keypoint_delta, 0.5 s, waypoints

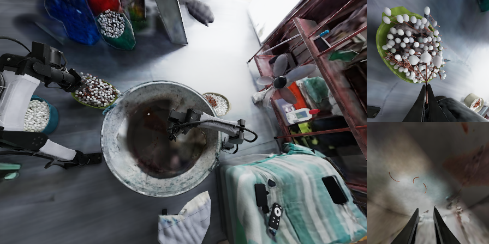R 107 705 147, -9 100 -3, -75 -5 66, 24. L -442 617 354, 10 94 33, 68 -31 67, 3. Camera 850, 18 95 26, 98 -19 0

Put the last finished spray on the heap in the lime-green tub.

R490534490506499501507501488 L485539510493506486501502490
